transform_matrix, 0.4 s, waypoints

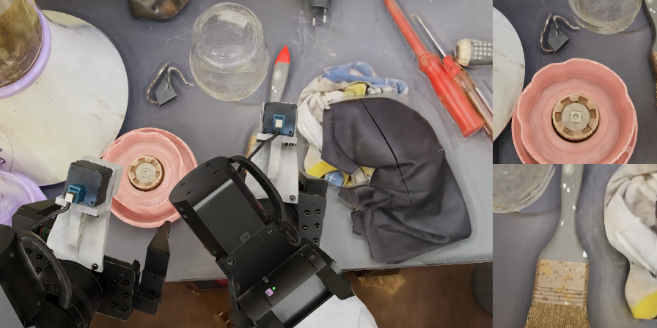R 320 -37 78, 58 -15 -80, -25 -97 0, 59. L 295 121 129, 64 -33 -69, -44 -90 3, 95. Camera 193 9 824, 19 -3 -98, -14 -99 0
right matrix: 0.774 -0.253 0.580 0.320 -0.206 -0.967 -0.148 -0.037 0.599 -0.005 -0.801 0.078; gripper: 0.059
left matrix: 0.633 -0.437 0.639 0.295 -0.285 -0.899 -0.332 0.121 0.720 0.028 -0.694 0.129; gripper: 0.095

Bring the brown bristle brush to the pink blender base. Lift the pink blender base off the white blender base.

right matrix: 0.745 -0.294 0.600 0.325 -0.232 -0.956 -0.180 -0.032 0.626 -0.005 -0.780 0.066; gripper: 0.058
left matrix: 0.579 -0.481 0.658 0.302 -0.304 -0.877 -0.373 0.117 0.756 0.016 -0.654 0.125
